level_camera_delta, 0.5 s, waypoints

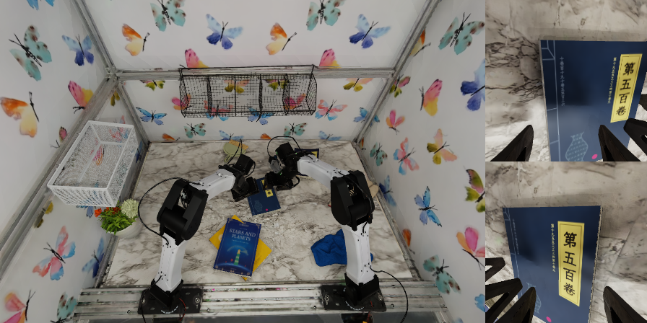R 124 834 543, -41 91 7, 90 38 22, 67. L 28 840 516, 33 91 23, 90 -38 20, 66. Camera 878, 0 77 64, 100 0 0

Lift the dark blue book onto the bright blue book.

R499517496498503499499 L507510502501500500501
